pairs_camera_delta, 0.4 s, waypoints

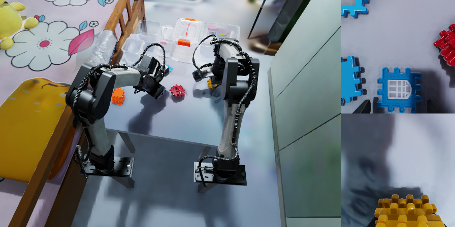R 215 -153 986, -1 46 89, -13 -88 46, 49. L -66 -116 967, 29 11 95, 74 61 -30, 64. Camera 828, 0 -46 -89

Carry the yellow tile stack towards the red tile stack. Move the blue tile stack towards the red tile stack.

R: position x=+0 y=+0 z=+0 rotation rx=-0.1 ry=-0.2 rz=-0.3 grip=-11 | L: position x=+2 y=+7 z=+16 rotation rx=-0.5 ry=+1.4 rz=-0.4 grip=+1
